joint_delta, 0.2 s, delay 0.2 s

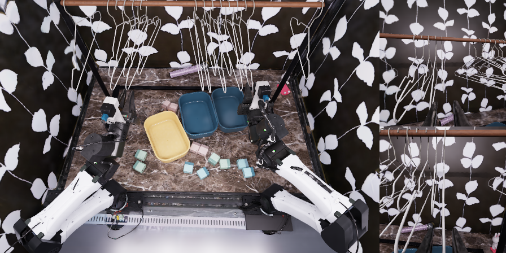R joints 36 52 40 24 30 -7, 312 -184 388, 98 9 17, 9 -100 1, 24. L joints -34 32 32 25 -22 10, 248 212 416, 92 -17 36, -18 -98 0, 20. Camera -170 9 961, 49 1 -87, 3 -100 0

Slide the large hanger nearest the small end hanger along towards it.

R499497501505498496501 L500500500500500500499
